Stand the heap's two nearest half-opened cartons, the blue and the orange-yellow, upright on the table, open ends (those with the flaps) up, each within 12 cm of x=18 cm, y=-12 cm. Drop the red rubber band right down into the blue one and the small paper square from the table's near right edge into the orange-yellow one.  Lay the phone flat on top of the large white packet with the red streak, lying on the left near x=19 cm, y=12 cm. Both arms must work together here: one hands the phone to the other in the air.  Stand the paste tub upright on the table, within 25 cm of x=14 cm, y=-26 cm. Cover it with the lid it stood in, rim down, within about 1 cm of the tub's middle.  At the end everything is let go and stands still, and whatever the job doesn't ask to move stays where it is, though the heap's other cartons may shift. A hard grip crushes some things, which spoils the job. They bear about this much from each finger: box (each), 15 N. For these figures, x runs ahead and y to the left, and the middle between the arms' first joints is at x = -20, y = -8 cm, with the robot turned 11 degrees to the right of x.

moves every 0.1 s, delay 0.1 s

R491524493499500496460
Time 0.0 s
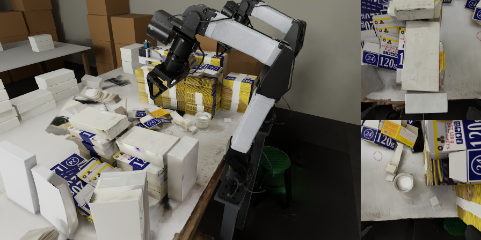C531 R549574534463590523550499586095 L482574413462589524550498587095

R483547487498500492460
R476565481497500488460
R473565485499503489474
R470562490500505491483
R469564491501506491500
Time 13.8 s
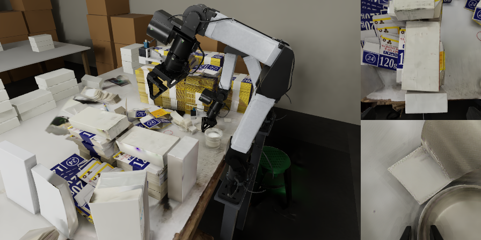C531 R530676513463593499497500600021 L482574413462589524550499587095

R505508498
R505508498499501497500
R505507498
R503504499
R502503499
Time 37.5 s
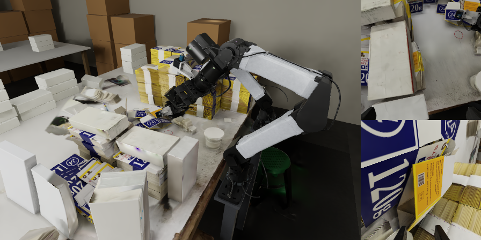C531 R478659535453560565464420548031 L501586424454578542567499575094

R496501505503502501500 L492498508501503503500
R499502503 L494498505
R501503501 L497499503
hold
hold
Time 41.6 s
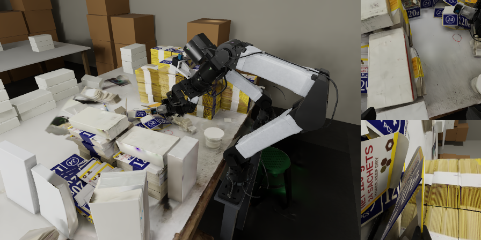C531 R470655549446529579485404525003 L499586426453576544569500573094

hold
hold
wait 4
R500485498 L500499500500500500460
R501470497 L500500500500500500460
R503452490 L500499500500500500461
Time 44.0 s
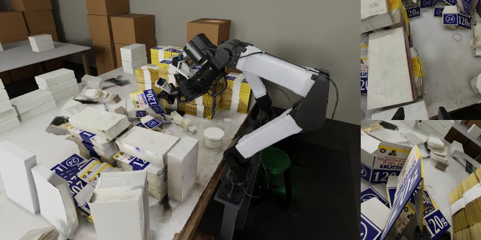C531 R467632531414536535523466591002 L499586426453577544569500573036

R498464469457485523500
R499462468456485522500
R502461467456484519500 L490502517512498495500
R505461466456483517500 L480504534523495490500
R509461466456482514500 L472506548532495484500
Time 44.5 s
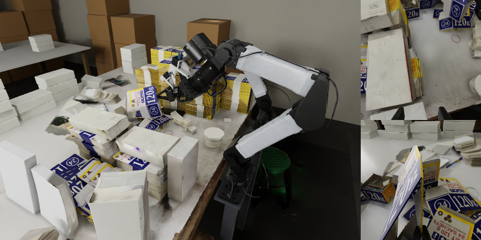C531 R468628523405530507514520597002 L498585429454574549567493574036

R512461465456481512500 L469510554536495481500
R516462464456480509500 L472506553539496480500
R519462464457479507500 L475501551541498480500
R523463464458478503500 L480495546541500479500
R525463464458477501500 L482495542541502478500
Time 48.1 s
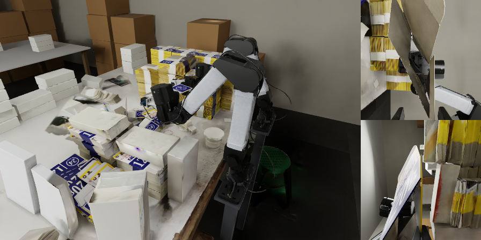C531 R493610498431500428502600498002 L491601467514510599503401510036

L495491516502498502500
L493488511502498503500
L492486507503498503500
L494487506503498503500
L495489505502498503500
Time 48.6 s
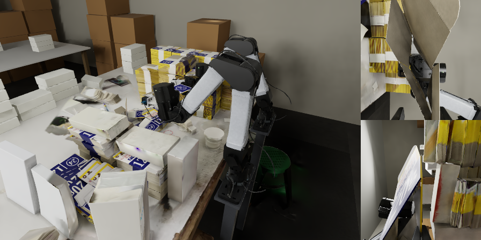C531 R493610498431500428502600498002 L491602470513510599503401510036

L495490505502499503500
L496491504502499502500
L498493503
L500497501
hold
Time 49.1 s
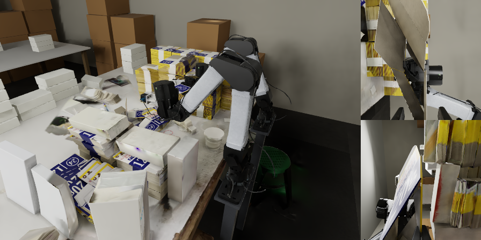C531 R493610498431500428502600498002 L490599471511508599505400508036

hold
hold
L500500500500500500469
L500500500500500500469
L500500500500500500487
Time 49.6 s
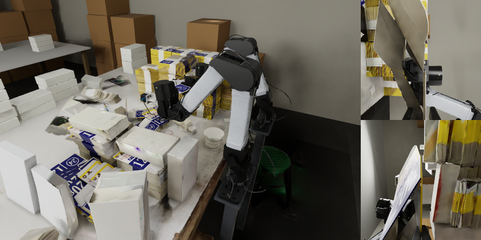C531 R493610498431500428501600499002 L490599471511508599505400508002

hold
hold
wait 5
R500500500500500500525
R500500500500500500526
R500500500500500500515
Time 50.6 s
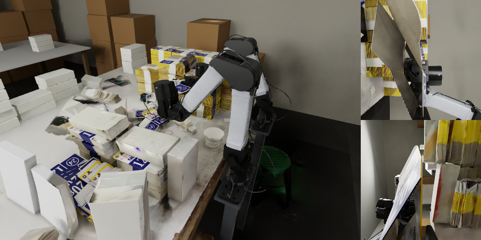C531 R493610498431500428501600499027 L490599471511508599505400508002

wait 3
R503499502 L495500495
R505499505 L491500490
R507499507 L487500486
R509498508 L484500484
R527508506501511495500 L493512500492496507500
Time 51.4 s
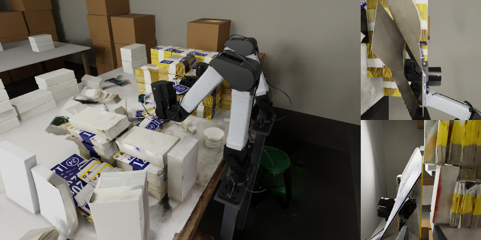C531 R494610500429500429501600499027 L486599468510508599504400508002

R545517506502521490500 L502525517484490512500
R558526508505530485500 L511535523476487517500
R555529515508535483500 L514538520471486521500
R552536520510536479500 L509540506468485525500
R553544522510536475500 L507543497466486526500
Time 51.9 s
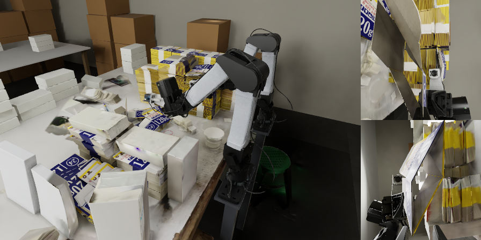C531 R516614501412513455514599503027 L492609476498533594517407533002

R554549526510534470500 L506542486464490527500
R557554527509533465500 L507540479464493527500
R559558529508530460500 L507535472463496528500
R563565528506528455500 L508530469464498528500
R566570528504524451500 L508525464464501528500
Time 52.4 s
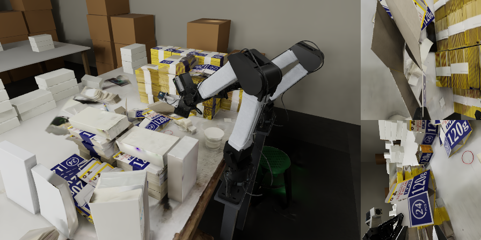C531 R535621511409541498541591509027 L500622473479565573540437567002

R567564529504521450500 L506521461464502528500
R564552532506516451500 L504516457464504528500
R562545533507512451500 L503513456464505528500
R561541534505508451500 L502508454464506528500
R560537536505506451500 L502505453464507528500
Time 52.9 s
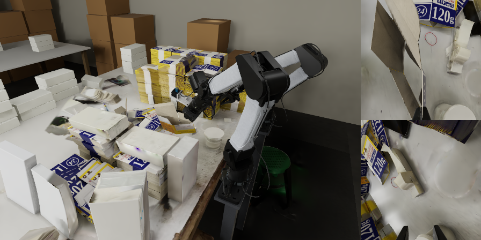C531 R555639524446582520584555500027 L505627463461579547559483579002

R558536539504503453500 L498503462473505521500
R555536541503500453500 L494502472482502514500
R541539537503499464500 L493502480489499508500
R528541532503498473500 L495502485493499505500
R514543527503498485500 L496502488495499504500
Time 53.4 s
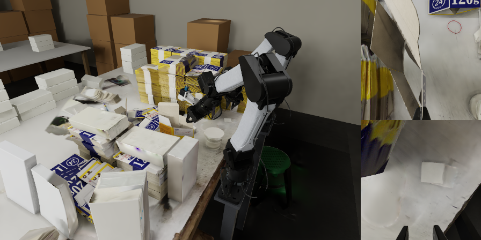C531 R571656537494598520600507498027 L506628456450580534564508576002

R504544528504499492500 L496501490496499503500
R499528523505499497500 L498502492497499502500
R497512518505500499500 L499502494
R497500513505500500500 L500502496
R501500508 L500501498
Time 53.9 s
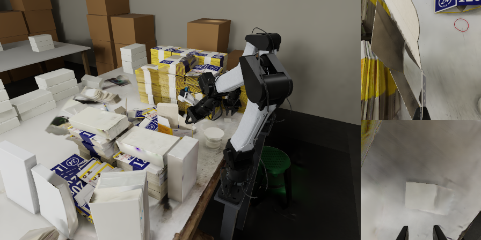C531 R571667543497597523600503501027 L505628454448580531564513576002

R504501503500501497500
R505502501499501497500
R505502499499501497500
R506504496498501497500
R505504495498501497500
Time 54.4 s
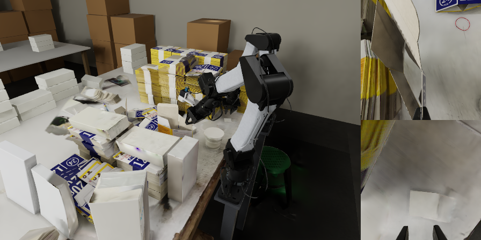C531 R571667545498597525600502500027 L505628454448580531564513576002

R504503496
R502501497
hold
hold
hold
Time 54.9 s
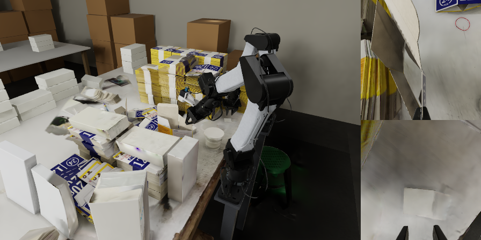C531 R572667544501597523600499500027 L505628454448580531564513576002

hold
hold
R499500501500500501534 L500523500
R499499501500500501534 L501547501
R498507503500500501518 L500563501
R498515505 L499564506
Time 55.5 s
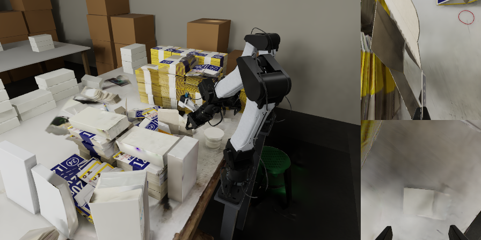C531 R572668544501597523600500500061 L506641450449582526564516575002

R497521507 L496541514507501502500
R496523510 L493523520510500503500
R494516510503499502500 L493509521510500504500
R494511510503499503500 L494507518508500503500
R495508507503499503500 L497509511505500502500
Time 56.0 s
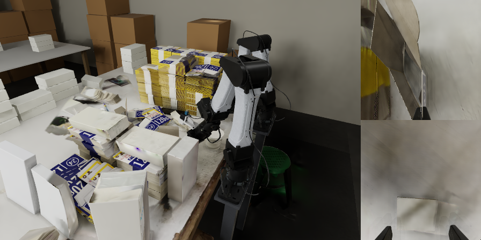C531 R572676545502598521600498499061 L505655452448581528564514576002

R496508504502499502500 L499511507503500501500
R497510502 L500508505
R498510501 L500505503
R498507501 L501504502
R498505501 L501504501
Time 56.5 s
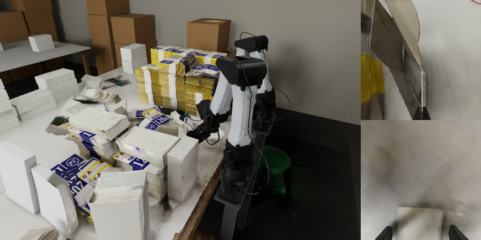C531 R572678545502598522600499499061 L505656453447579530563513576002

R498505501 L501505501
R498505501 L501505501
R498505501 L502504500
R498505501 L502504499
R498505501 L503504499
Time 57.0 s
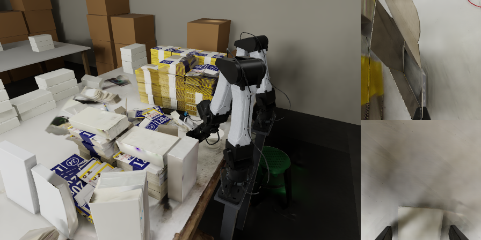C531 R572678545502598522600499499061 L504656454447579531563513577002

R498505501 L503504498
R499505501 L503504498
R499505501 L502504497
R498505501 L502504497
R498505501 L503504497
R498505501 L503503498
R498504501 L503503497
R498502501 L502503497
R498502501 L502503497
R499503501 L502503497
R499503501 L502503497
R498503501 L502503497
R498503501 L502503497
R498503501 L502503497
R498503501 L502503497
R498503501 L502503498
R498503501 L501502498
R499503501 L501502498
R498503501 L501502498
R498503501 L501502498
R498503501 L501502498
R499503501 L501501499
R498503501 L501501499
R498503501 L501501498
R498502501 L501501499
R499503501 L501501499
R498503501501499501495 L501501499500501499518
R498503501501499501495 L501501498500500499518
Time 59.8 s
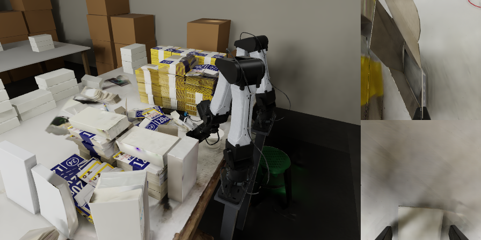C531 R572678546501597522600499499059 L505658453449581529564513576010

R499502501501499501495 L498496503502500502510
R500502500500499501495 L492487513507499505500
R501502498500499500495 L490485515508499506500
R501502497499499500495 L490486514507499505500
R502502496499499499495 L491487512506499505500
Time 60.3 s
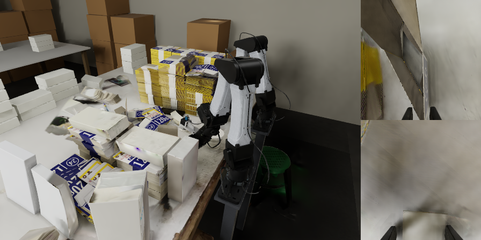C531 R571678547499597524600501499050 L507660451451583528565513575019

R503502496499499499495 L493489510505499504500
R504502495499499499495 L495491508504500503500
R504502495499500499495 L496494505
R504502495498500499495 L498497502
R503502495498500499495
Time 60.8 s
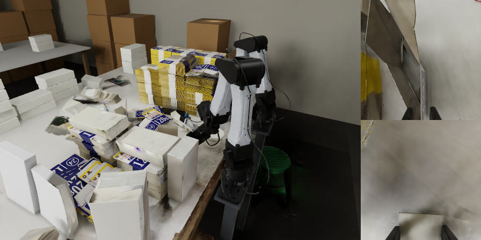C531 R571678547499597525600501500043 L505657454448579531564512576019

R503502495498500499495
R503502495498500499495
R503498495498500499509 L505494496
R503494496 L509488494
R503490496 L513482491
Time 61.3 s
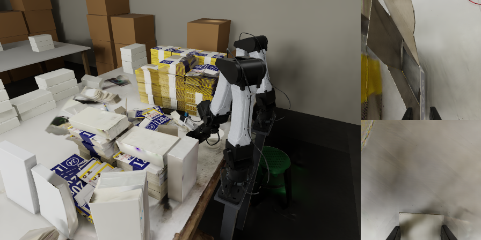C531 R571678547499597525600501500043 L505655454447578533564511576019

R502486498 L516484487497499499500
R501475500 L516475483495499498500
R499465503 L514464482494498497500
R497458505 L510452484494498497500
R497456505 L509449485494498497500
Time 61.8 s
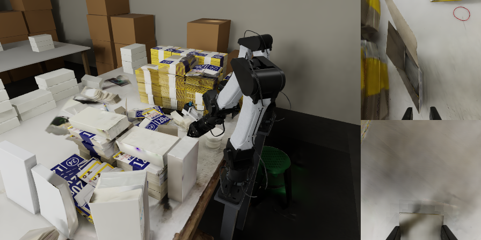C531 R572671545500597523600500500043 L508637455446575538564508576019

R498469504 L511455481491498496500
R498480504 L512459478489499496500
R498489503 L510479479488499496500
R497490505 L508497481489499496500
R495490508 L507512483490499496500
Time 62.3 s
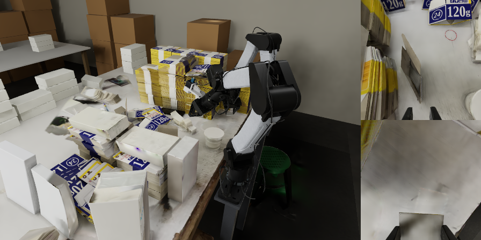C531 R573666544502598521600498500043 L510617453446576537564509576019

R494489510503500502500 L506514487492499497500
R493490510503500503500 L505510492495499498500
R494492508503500502500 L504509494496499498500
R497496503 L503508495497499498500
L501506497
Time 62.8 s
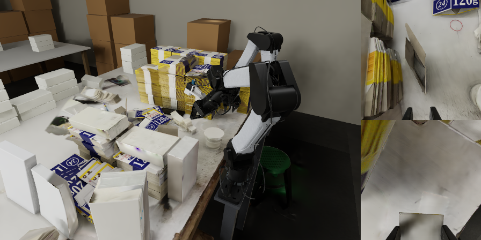C531 R572663546500597523600500500043 L511619450447579532564512576019

L501504498
L501503499
hold
hold
hold
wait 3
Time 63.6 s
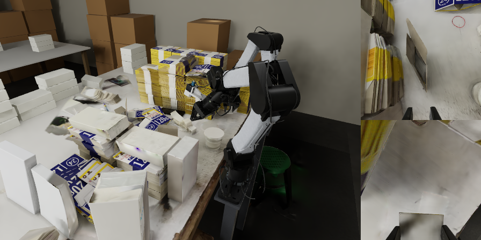C531 R572663546500597523600500500043 L511620450448580530563513576019

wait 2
R491490477494501508500 L494483489502501500500
R482480453488501515500 L488466477504502499500
R473473432481501520500 L484450467506503499500
R471475419475501520500 L483441464506505499500
R471480414468502516500 L486441467505509498500
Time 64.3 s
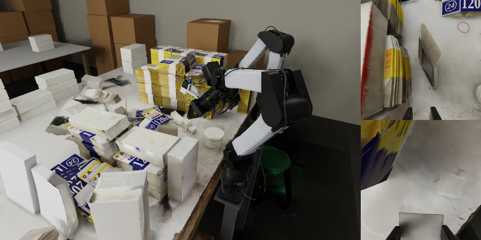C531 R563652535481597517598519501043 L505608441446577534560507579019

R471482412465503513500 L489447467503511497500
R467481415463504510500 L493450467503513496500
R461475421463505508500 L495449469503514497500
R453470429464505506500 L503464483503514498500
R448469433464505504500 L510480498502514498500
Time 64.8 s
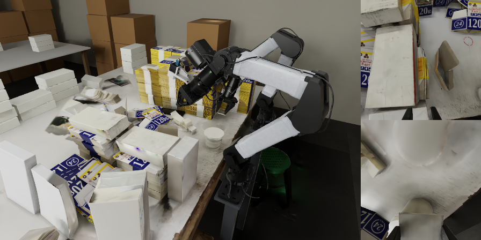C531 R548643506466592481594533493043 L496587424446575537559502581019

R446472437464504500500 L514495508501514498500
R445474439464504497500 L510497507501509499500
R442473443465503494500 L505493506502507501500
R440473445466502492500 L503492505502505501500
R439473447467500490500 L502492504502503501500
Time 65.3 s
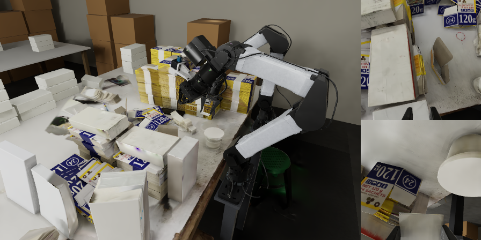C531 R523633485466579448594527480043 L499588425453578542567500574019

R440474448467499488500 L501493503502502502500
R441475449468498486500 L499495501
R443477450468497484500 L499498500
R457489454473497485500 L498498501
R471502458478497486500 L498498500
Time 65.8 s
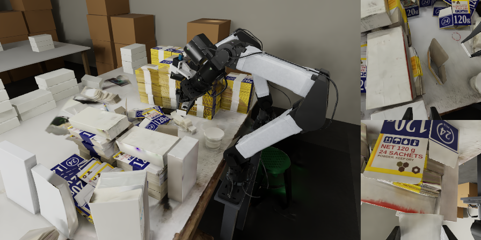C531 R494623469474560425597513478043 L500587426454577544569500572019

R489517463485498487500 L498498500
R495526468489499490500 L499498500
R499521478492500493500 L498498500
R499514487494500497500 L498499500
R501510493495500497500
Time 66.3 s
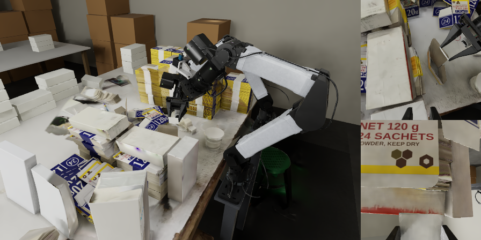C531 R490628459480555419597502478043 L500586426454577544569500572019

R502510495496499497500
R504510495496499496500
R505510495496499496500
R504509495496499496500
R504507496497499497500
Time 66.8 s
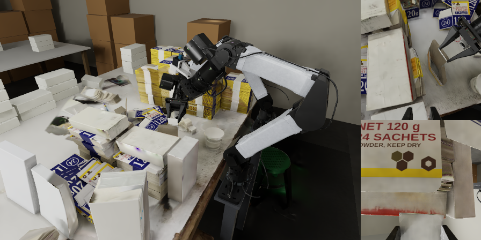C531 R491629459481553418597500477043 L499586426453576545569500572019

R502503497
R501500498
hold
hold
hold
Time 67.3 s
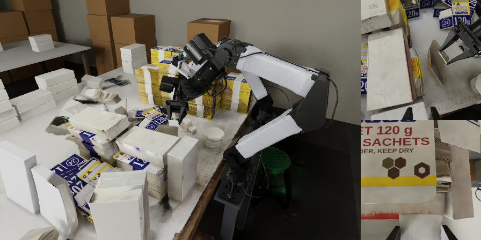C531 R491630458482552416598498478043 L499586426453576545569500572019

hold
hold
R500500500501500500514
R500500501501500500510
R500500500501500500505
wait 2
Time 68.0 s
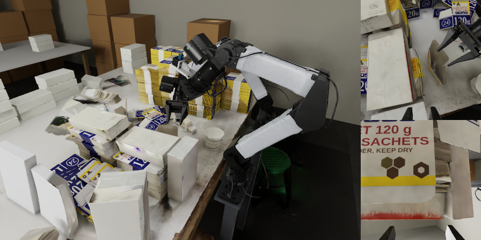C531 R491630458482552416598498478054 L499586426453576545569500572019

hold
R502488509
R505476517
R504472525506496508500
R502470531512492516500
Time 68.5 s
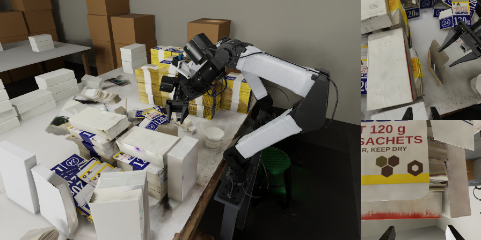C531 R492628460484553416598497480054 L499586426453576545569500572019

R500478531518488524500
R499485527523484529500
R498493524526482532500
R495498525528481533500
R493500526529480533500
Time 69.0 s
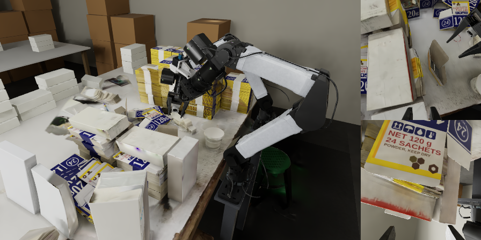C531 R492626468481566427596527499054 L499586426453576545569500572019

R493502526530479533500
R491504526531479532500
R490503527531478532500
R488501527532478532500
R487500526533477532500
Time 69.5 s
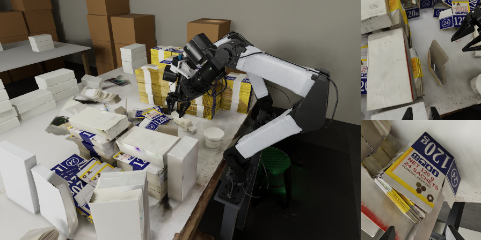C531 R491631476475579445580550534054 L499586426453576545569500572019

R486499526534476530500
R484498526535476530500
R483498527536476528500
R483497528537476527500
R481496528538476526500
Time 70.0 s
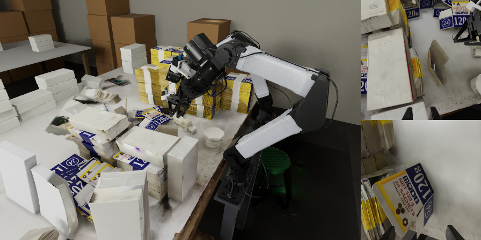C531 R491637482466588467550547572054 L499586426453576545569500572019

R481494529538476525500
R480493529539477524500
R479492529540477523500
R478491530541478521500
R478489530541478520500
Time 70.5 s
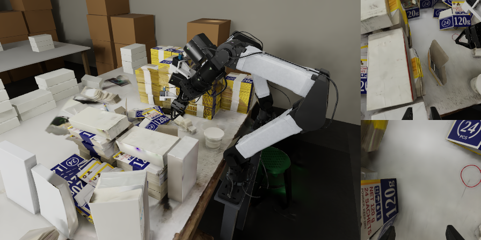C531 R489643489456589491517518597054 L499586426453576545569500572019

R478488531542479518500
R478487531543480517500
R478487531544482515500
R478489531544483513500
R479492532545485510500
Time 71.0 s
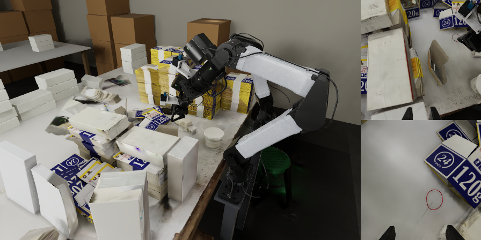C531 R486645497444581517490473596054 L499586426453576545569500572019

R481496532545486507500
R484499532546488503500
R484498532546489502500
R483499533546491500500
R483501534546493500500
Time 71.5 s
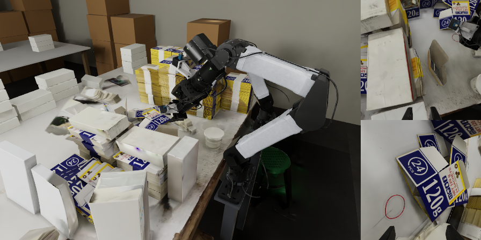C531 R482651506439567543471431567054 L499586426453576545569500572019

R483508532538495501500
R482513529530497502500
R481515525519499505500
R477514522512501508500
R479499519507503510500
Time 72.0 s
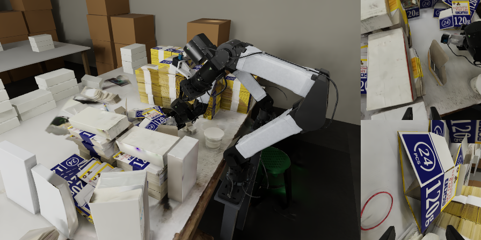C531 R480666513439556556459417539054 L499586426453576545569500572019

R483488516505503511500
R488480512504503510500
R489481510503503509500
R491483510503504508500
R492485510502504507500
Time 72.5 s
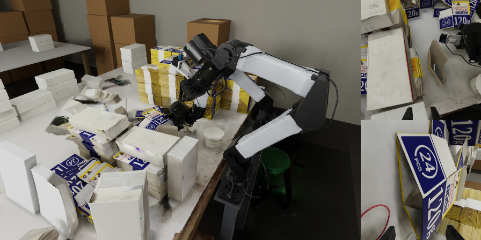C531 R477666514437553557462415537054 L499586426453576545569500573019

R493487509502503506500
R497491507501502504500
R499495504
hold
hold
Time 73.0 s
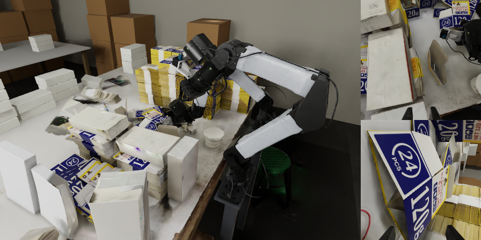C531 R475663517436548560468412536054 L499586426453576545569500573019

hold
hold
R499506499499500500477
R497511500498501500477
R494515502498501501488
R493519503497501501500
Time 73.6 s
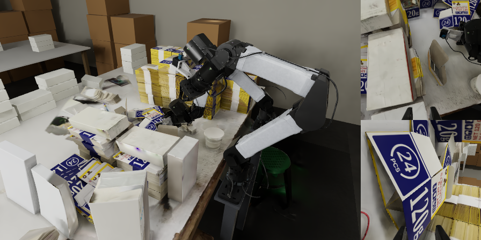C531 R474664517436548560469412536032 L499586426453576545569500573019

R494519505
R493515507
R491512507
R490511506
R491510505499499501500
